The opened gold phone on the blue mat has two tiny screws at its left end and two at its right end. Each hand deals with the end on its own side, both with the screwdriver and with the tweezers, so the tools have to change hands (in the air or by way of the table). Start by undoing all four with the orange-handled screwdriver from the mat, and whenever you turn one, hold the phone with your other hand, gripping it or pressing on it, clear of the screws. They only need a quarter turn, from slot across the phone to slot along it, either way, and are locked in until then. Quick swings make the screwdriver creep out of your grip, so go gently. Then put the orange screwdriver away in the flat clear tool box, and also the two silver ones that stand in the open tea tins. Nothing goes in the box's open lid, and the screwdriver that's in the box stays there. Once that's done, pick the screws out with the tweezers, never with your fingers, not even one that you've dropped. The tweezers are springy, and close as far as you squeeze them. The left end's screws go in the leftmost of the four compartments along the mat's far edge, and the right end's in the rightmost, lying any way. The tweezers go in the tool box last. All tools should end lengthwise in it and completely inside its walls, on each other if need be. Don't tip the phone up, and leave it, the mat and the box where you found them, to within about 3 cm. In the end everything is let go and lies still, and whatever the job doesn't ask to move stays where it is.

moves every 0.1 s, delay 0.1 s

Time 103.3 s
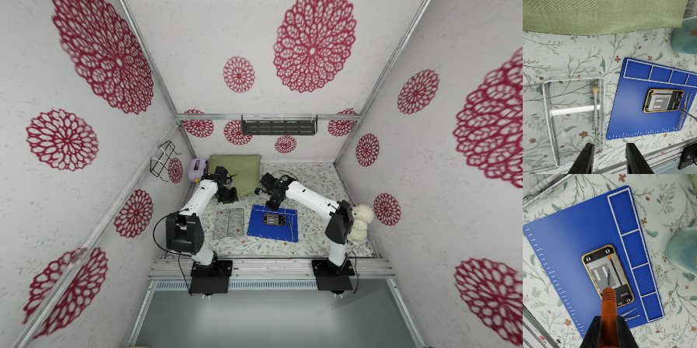C549 R516683354485598512548497588014 L466684364537592512593463504030

R477508507504514506490 L471471508512500506500
R477510508504515505490 L472470508512500506500
R477512509504517505490 L470469508512500507500
R475514508504518505490 L466468510512500507500
R469515507504520507490 L460468511512499508500
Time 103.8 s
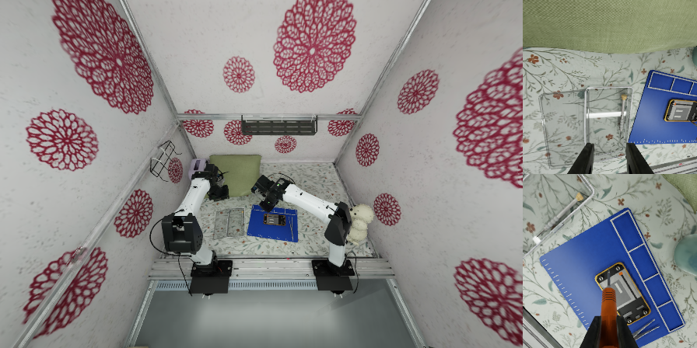C549 R508683353479596517562499579014 L451682367526595519596472507030

R467515508505522508490 L460469511512500508500
R471514510505520507490 L469473510511501506500
R467514510506522508490 L476476508509502505500
R463513511506525509490 L483479508508503504500
R457512510507527510490 L491480507507503503500
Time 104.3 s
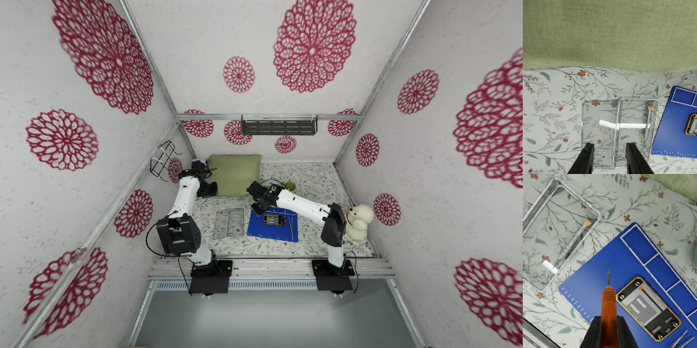C549 R498686351476594524576503564014 L436677370517595525597480510030

R454511510508529511490 L497482506507503501500
R455510511508530512490 L501482504506503500500
R456510512508531512490 L502482504506503500500
R458510512508530512490 L502482504506502500500
R461510512508529511490 L503482505507502500500
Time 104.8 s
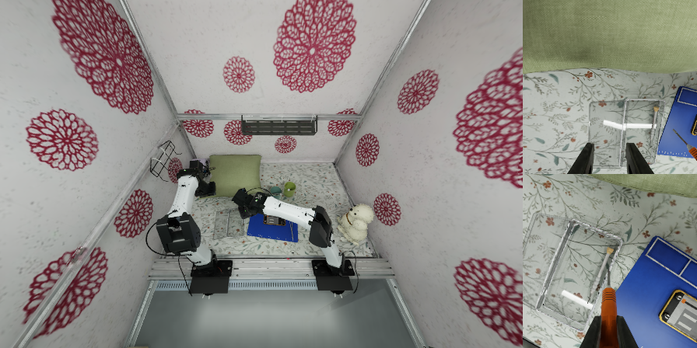C549 R481688350474590536591510540014 L434677370515596525598482509030

R471510512507524509490 L503484504506502499500
R478510512507521507490 L503488502505501499500
R484511511506519504490 L503490501504501499500
R485511510506517503490 L503492500503501499500
R488512511506515502490 L502495500
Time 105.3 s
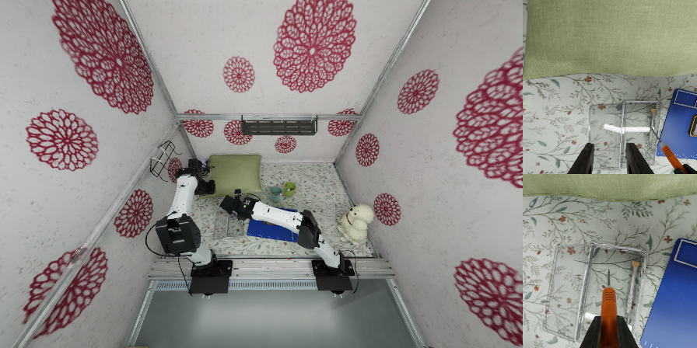C549 R468688350474585546596519520014 L434674372515594529598482507030

R492514508505512500490 L502498500
R495514507504510500490
R495513508504510500490
R494513508505510500490
R492513508505509500490
